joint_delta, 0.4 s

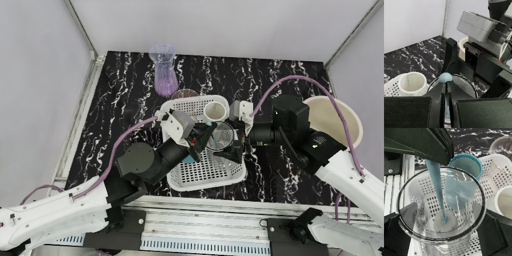R joints 36 69 57 -16 -45 -20, 206 -12 259, 8 94 -33, 100 -9 -2, 77. L joints -61 54 39 23 -14 -7, 210 14 343, 68 -72 16, -74 -66 15, 1. Camera -38 57 810, 45 1 -89, 6 -100 2

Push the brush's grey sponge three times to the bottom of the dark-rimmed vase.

R500500499503498504459 L505492524477511511499
